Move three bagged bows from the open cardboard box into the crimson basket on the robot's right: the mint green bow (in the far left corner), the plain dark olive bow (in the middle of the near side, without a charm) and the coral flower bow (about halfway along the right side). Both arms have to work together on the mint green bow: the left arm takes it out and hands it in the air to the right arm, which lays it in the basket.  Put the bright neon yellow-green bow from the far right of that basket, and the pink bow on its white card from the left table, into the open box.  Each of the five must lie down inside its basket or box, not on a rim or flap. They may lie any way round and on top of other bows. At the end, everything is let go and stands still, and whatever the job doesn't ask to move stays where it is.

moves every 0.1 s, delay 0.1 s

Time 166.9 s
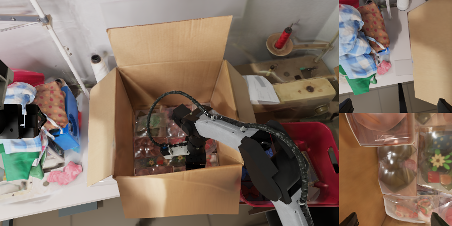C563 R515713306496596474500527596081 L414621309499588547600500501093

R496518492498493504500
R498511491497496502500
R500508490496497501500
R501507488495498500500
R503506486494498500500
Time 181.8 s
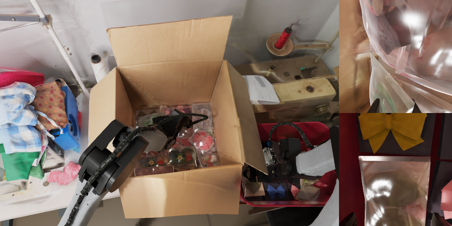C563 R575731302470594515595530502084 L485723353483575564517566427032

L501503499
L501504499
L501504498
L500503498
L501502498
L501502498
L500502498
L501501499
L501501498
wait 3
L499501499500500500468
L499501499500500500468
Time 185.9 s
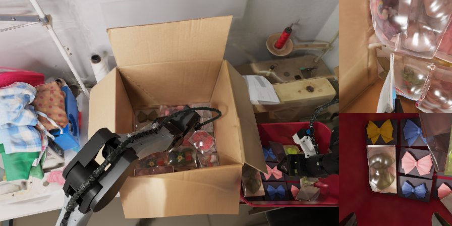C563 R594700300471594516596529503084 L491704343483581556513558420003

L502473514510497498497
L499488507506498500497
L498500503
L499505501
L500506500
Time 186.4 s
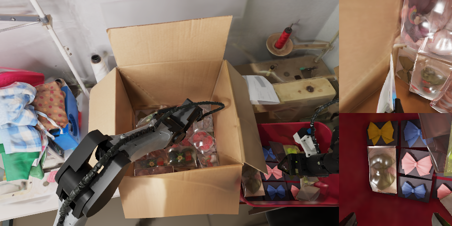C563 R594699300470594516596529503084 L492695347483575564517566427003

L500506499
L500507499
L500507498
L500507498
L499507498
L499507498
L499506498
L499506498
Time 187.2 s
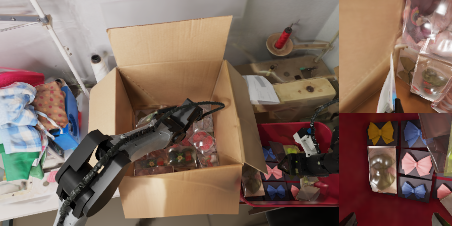C563 R594699301470594516596529503084 L492695347483574565517567428003

L500504498
L500502499
hold
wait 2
R501486501503498502500 L503491496499499493497
R503473502506496504500 L505481493500497487497
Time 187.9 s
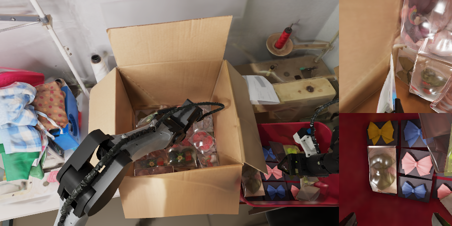C563 R594699300470594516595530503084 L492696347483575564517566427003

R496449505511493507500 L510461489501493475497
R486430508515489509500 L516436488503490465497
R470420509517487511500 L524413490505487456497
R459420508516486513500 L528406490504486452497
R448426505514486514506 L527412486501487451497
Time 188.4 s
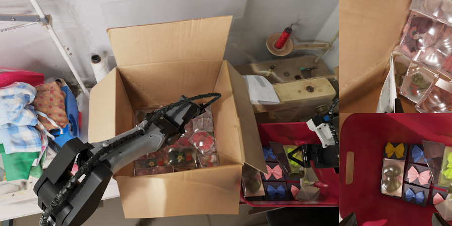C563 R593678306463588529593534516084 L496682343501577564543558431003

R443428505512486514506 L525421483498487452497
R441429507513487514500 L525422482496488453497
R441429509513489514500 L526420483495488452497
R440431510513490514500 L527414484495489451497
R440432512513491514500 L529406486496489450497
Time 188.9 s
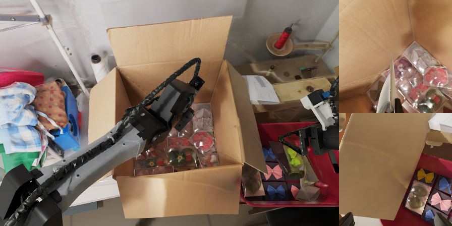C563 R573650311445575536582540541089 L505656339531568566578522441003

R438435514514491514500 L528403486497491451497
R438436517515491514500 L527404487498491452497
R438443521517491514500 L522413489499493457497
R439448525518491514500 L519421491500494462497
R445465526517492513500 L513432493501496469497
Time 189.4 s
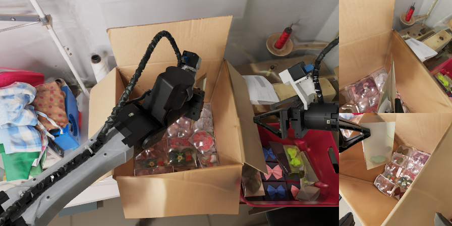C563 R549629317429560537568543560090 L515632335552552568585477453003

R451478527516493511500 L509439494502497475497
R464487524514495509500 L505448495504498481497
R473494520512497507500 L502454495505499486497
R485495514508499505500 L500458496506500489497
R491494509507499504500 L499460496507501491497
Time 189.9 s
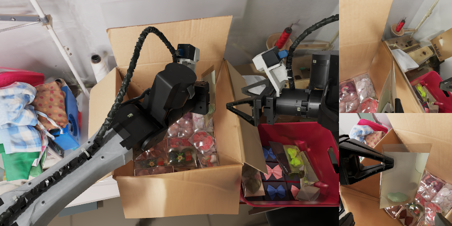C563 R534624323421548537558540571090 L518625335557545568582460459003

R495494506505500503500 L499460496507501492497
R495496503504500502500 L499460496508501492497
R496498502503500502500 L499463497507501493497
R496498501503500501500 L499474498505501495497
R497498501 L500490500
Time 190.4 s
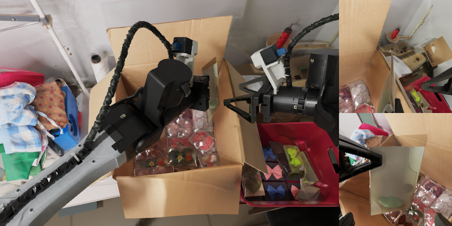C563 R532623325419545539557539572090 L518617334560539570579457457003

R498496500 L501505501
R499496500 L501510501
R500497499 L501510501
R501498499 L500510501
R501498499 L500510501
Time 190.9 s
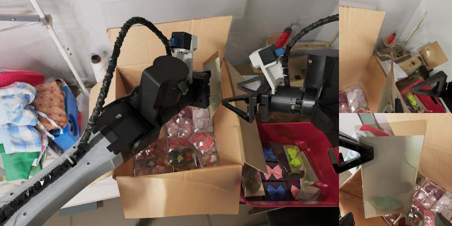C563 R531623326419543539556538573090 L518612334562534571577455455003

R501498499 L500510501
L501510501
L501510501
L501509501
L500508500
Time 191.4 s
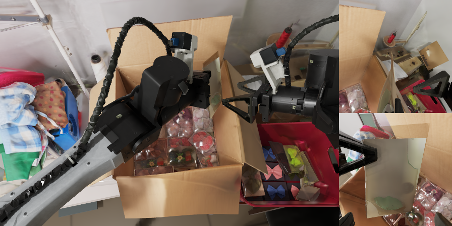C563 R531623325419543540556538574090 L518613334561535571577455455003

L500506500
L499504500
L500503500
L500502500
hold
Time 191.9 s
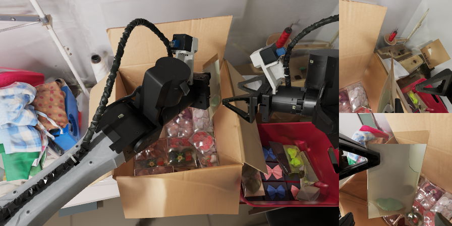C563 R531623326419543540556538574090 L518615334561536570578456455003

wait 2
R491507501495501501500
R482513502491503502500
R476517506491503502500
R476520511493504501500
R481519516496504500500
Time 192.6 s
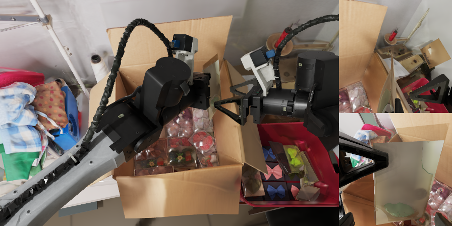C563 R526625324419545537556543571090 L518615334561537570578456456003

R484517517498503500500
R490511515
R495507512
R498505509
R498504507
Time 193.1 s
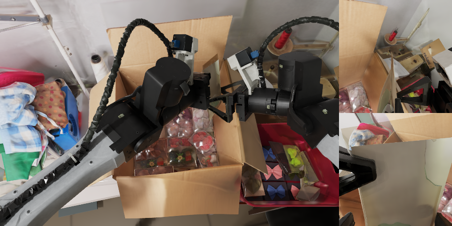C563 R521628327420546538558545568090 L518615334561537570578456456003

R498505506
R498505506
R498505505
R499504503
R499502501
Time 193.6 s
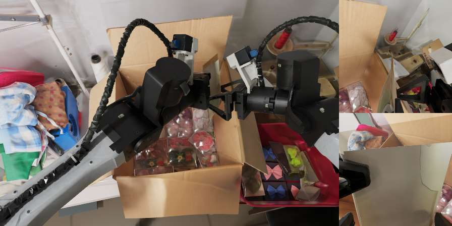C563 R521629329420546539558545568090 L518615334561537570578456456003

hold
R500500500500500500462
R500501499500500500462
R500501499500500500480
R500501499500500500484
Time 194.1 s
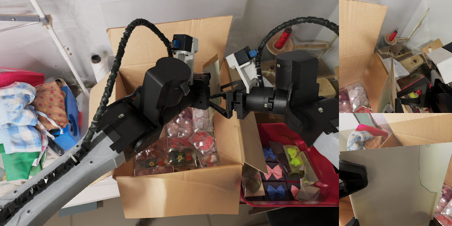C563 R521630329420545539558545568069 L518615334561537570578456456003

R500500499500500500484
R500500499500500500484
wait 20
L500498500501500500525
L500498500501500500525
L500499500500500500519
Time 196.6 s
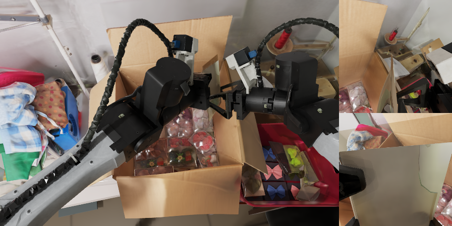C563 R520630329420546539558545568069 L518615334561537570578456455017

R500497501
R500497502
R500497502
R500497502
R500497501
R500497502 L491495490
R500497502 L483491481
R500497501 L468485465496495498507
R500497501 L456481453492491497507
R513495499499502498490 L443491450483481494519
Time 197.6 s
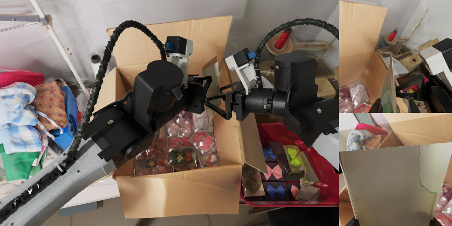C563 R520630328420546538558545567069 L513611328561536571578455456032

R526493496496503496490 L433507454475473492516
R548498489491506492490 L424535463468467493523
R563505481488507489490 L419555468465464494515
R569523472484507487490 L418566472465464495520
R567539465480506486490 L417567474466463494512
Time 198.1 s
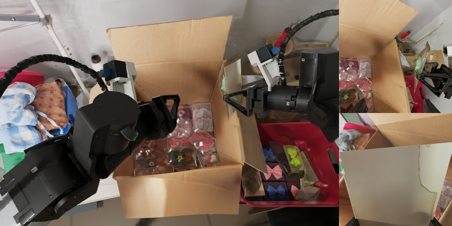C563 R533628329426552543566544561069 L493607312549544575577438486063

R561554463479504487490 L417565477469463494507
R558563462478504487490 L420565475471463494500
R555570461479504487490 L423567474472464494500
R553569462480504487490 L426568473473465494500
R550569464482504487490 L430569472474465493500
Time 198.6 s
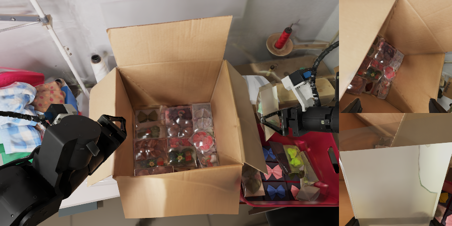C563 R562647319442573538581543541069 L460629304519568571562436545075

R549569466482504487490 L435570471475466493500
R546573467482504487490 L440572470476467493500
R545576468482505488490 L444572470477468493500
R540579469482505487490 L449574470478469493500
R538580471483505487490 L452574471479469493500
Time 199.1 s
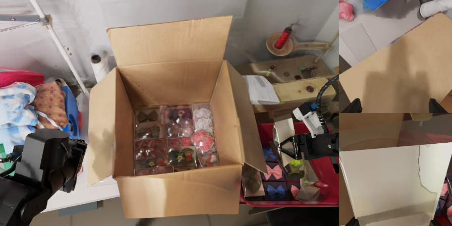C563 R580669309456586528589537526069 L436651297498583556531447579075

R531581473484505486490 L458573474482471494500
R528583474485506485490 L463571478485473495500
R522584476485507484490 L469570482489476497500
R520584480486509484490 L473569484490478499500
R516578486488509485490 L477565488493481501500
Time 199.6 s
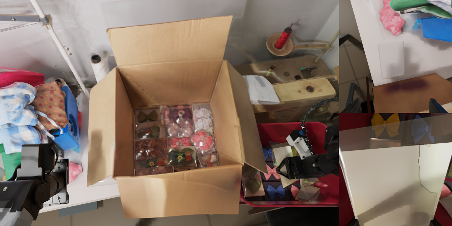C563 R592704298474596510596525511069 L416682287486594530492469595075

R512571491490509485490 L478562491496483503500
R508558496494507489490 L478558494498486506500
R505549497496505492490 L477556495499488508500
R504537495498504496490 L477552498501491510500
R501530492497503498490 L476549501502493512500
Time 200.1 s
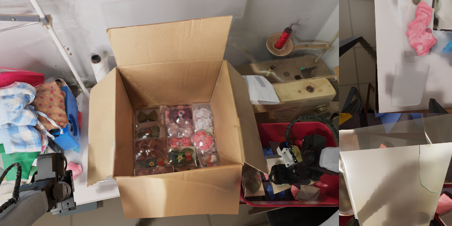C563 R596728297488599503599512503069 L410708283480596517477478595075

R499519490497502499490 L475543504503495514500
R497512488496502500490 L474539507504497515500
R496507486495501500515 L476528506505498514500
R495507483494501501515 L479519504505500513500
R494507481493501501512 L484507502504500510500
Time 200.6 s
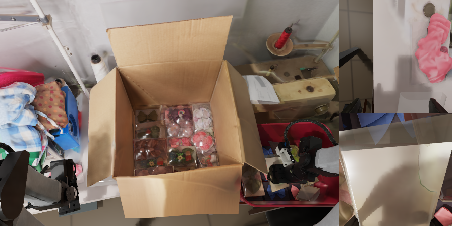C563 R597732299490599507600510502077 L404726284469594517477476594075

R494507481493501501500 L489502497501499507500
R494506482493501502500 L493500490498498505500
R495504486495500501500 L495502484495498504500
R497502491496500501500 L496503481494498503500
R498501495 L497504480493498502500
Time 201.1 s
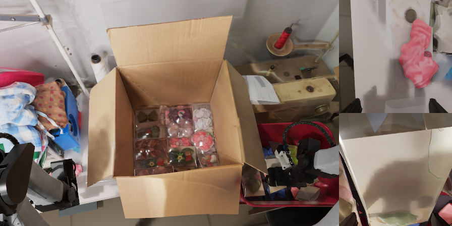C563 R596734296490599503599510501083 L401726289464590524479467592075

R499500497 L498504481493499501500
L499504485494499501500
L500503489496500500500
R501499502 L501502492
R501499503 L501501496
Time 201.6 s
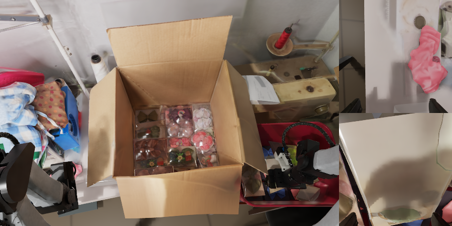C563 R596734294489599500599511501083 L401727285462590519479471593075

R501499503
R501500503
R501500502
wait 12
R500488501
R500476501
R503459504504498491500
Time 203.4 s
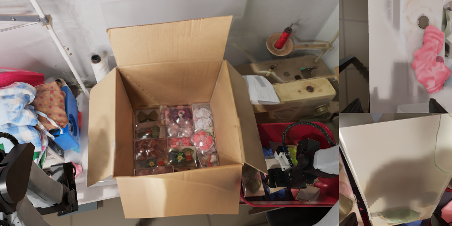C563 R596733294489599500599511501083 L401727284462591518479472594075

R507447508507496482500
R514457513508494472481
R522474515507494466481
R530498515506496464473
R535509517507497463483
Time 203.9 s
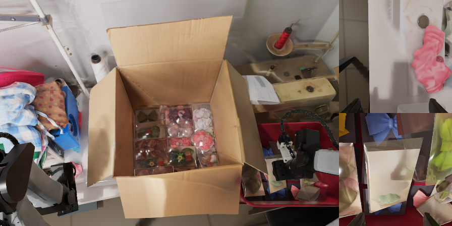C563 R598719301514598511598485510061 L401727284462591518479472594075

R534514519508497467480
R531513520510497470488
R525506519510497476489
R520502518510498480495
R513496516509499486500
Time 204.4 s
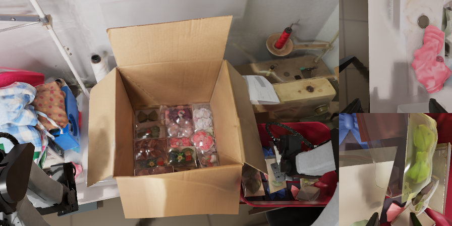C563 R607727304544588517587453514034 L401727284462591518479472594075

R509494511507499491500
R506493507505500494500
R504495503503500496500
R503496501502500497500
R502497500501500497500
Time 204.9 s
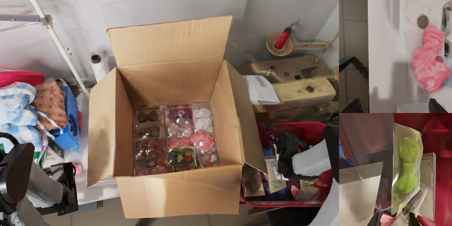C563 R610727308551583522583446512033 L401727284462591519479472594075

R502497500
R501498501
hold
hold
hold
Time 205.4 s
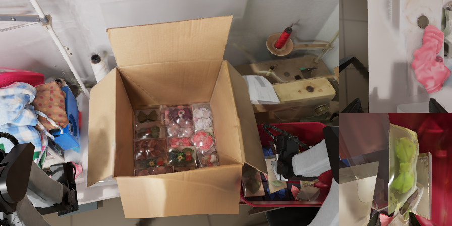C563 R610726308553582522582444512033 L401727284462591519479472594075

hold
R506506502499502500500
R512513504497503500500
R515518506498503500500
R516519507
R513515506
R511513507
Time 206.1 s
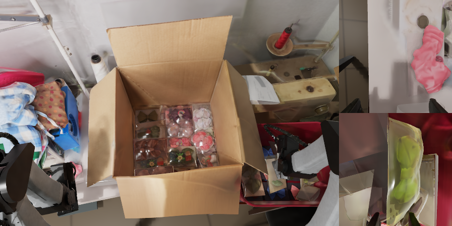C563 R614731308554582519582444512033 L401727284462591519479472594075

R508508508
R505505507
R502502506
R501502505
R501502504
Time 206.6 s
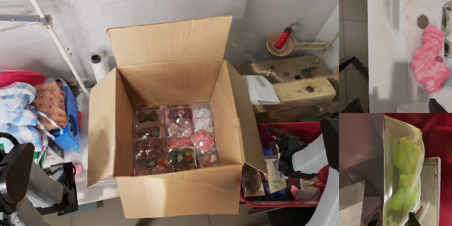C563 R616733309555582519581443511033 L401727284462591519479472594075

R501503504
R501503503
R500502501
hold
hold
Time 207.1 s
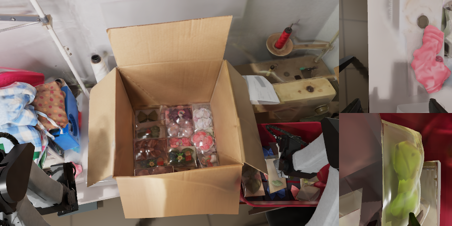C563 R616734310554582520582444511033 L401727284462591519479472594075

R500497500499500501479
R501494500499500500479
R504485500499500500485
R506478501499500502492
R511475501500500502488
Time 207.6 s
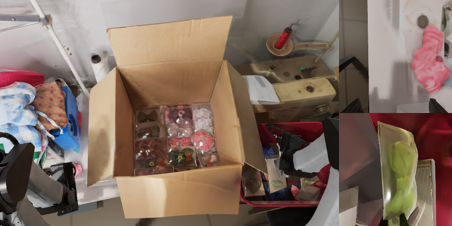C563 R617732310554582519581443511011 L401727284462591519479472594075

R514475500500500501492
R509467497500501503500
R502457494500500504500
R498448493503500509500
R494449490504500515500
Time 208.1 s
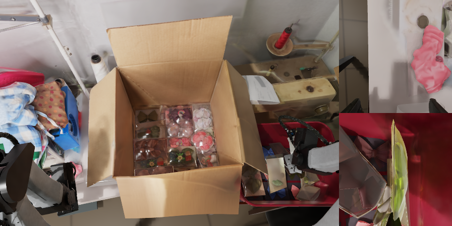C563 R621719312552583522584446508000 L401727284462591519479472594075

R493465486501500517500
R490479484499499516500
R488493487497498512500
R489496493498498508500
R493496497499498504500
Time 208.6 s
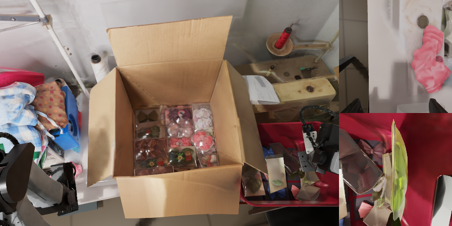C563 R621707309540588525590458504000 L401727284462591519479472594075

R496494500
R498493502
R499492502
R500493503
R500495502
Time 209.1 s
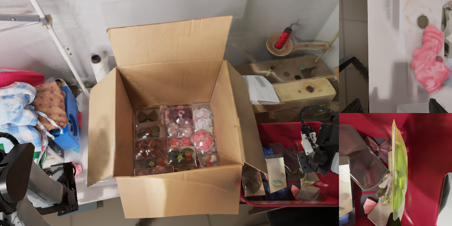C563 R619707308536590524592461506000 L401727284462591519479472594075

R500498502
hold
hold
hold
hold
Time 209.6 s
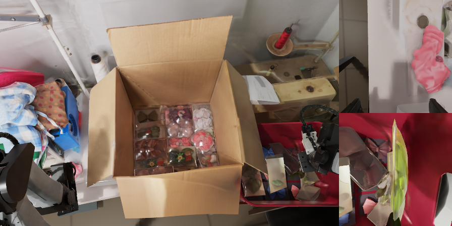C563 R619706309536590525592461506000 L401727284462591519479472594075

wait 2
R498486499501496499500
R496472497503492499500
R485450497505486498500
R473439496505481497500
R457440495503477498500
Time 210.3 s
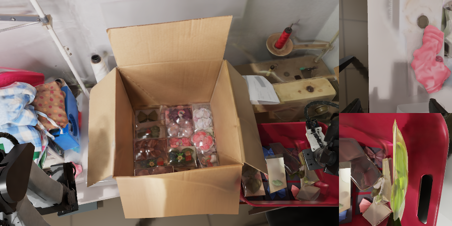C563 R618693311537586535590457510000 L401727284462591519479472594075

R446446498501475498500
R441450502500476498500
R442450505500478498500
R442451507501480497500
R443452508502481496500
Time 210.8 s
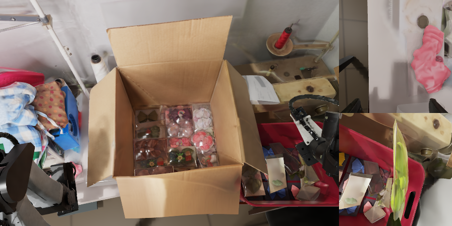C563 R596667315526579555580451534000 L401727284462591519479472594075

R442454509502482495500
R443454511503483495500
R443455513504484495500
R442459516504485494500
R439467518504484493500
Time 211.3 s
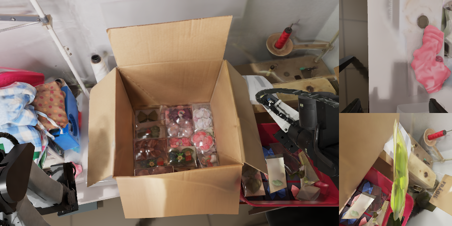C563 R569644321510573568564443552000 L401727284462591519479472594075

R436471520505484493500
R432480522505482492500
R428487524505481492500
R427505526505480492500
R427518529505479493500
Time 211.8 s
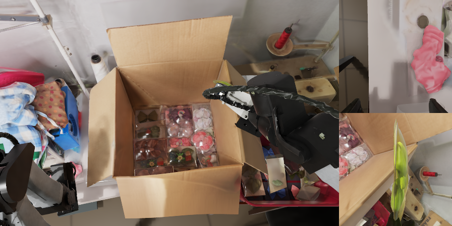C563 R540633328495569572543436564000 L401727284462591519479472594075

R432536531505480494500
R434544533505480496500
R438553532505480498500
R442561529504480499500
R447569526504480499500
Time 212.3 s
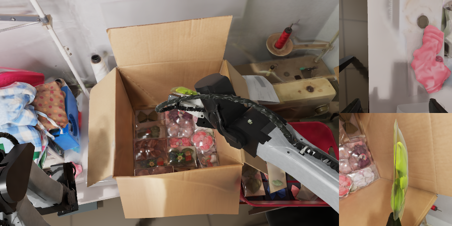C563 R516650337484569570519433571000 L401727284462591519479472594075

R449572525504480499500
R451574524504480500500
R453574523505480501500
R457575521506480501500
R460575520507480502500
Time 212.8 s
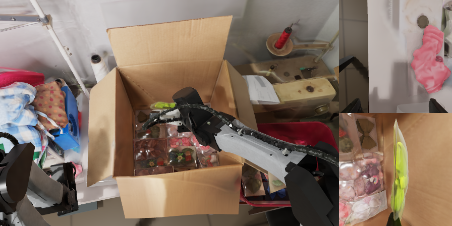C563 R502678345473571564501433574000 L401727284462591519479472594075

R466570518508482502500
R470563518509484503500
R474546517509488505500
R478534517509492506500
R484523514507495506500
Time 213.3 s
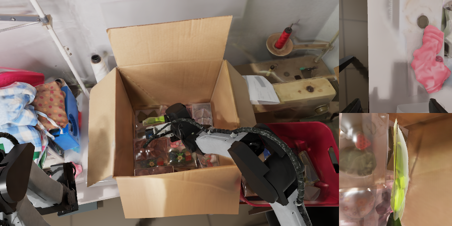C563 R492711349461571559483432571000 L401727284462591519479472594075

R488519512505497505500
R493514508503499503500
R496510505502499503500
R498507503502500502526
R499508502501500502526
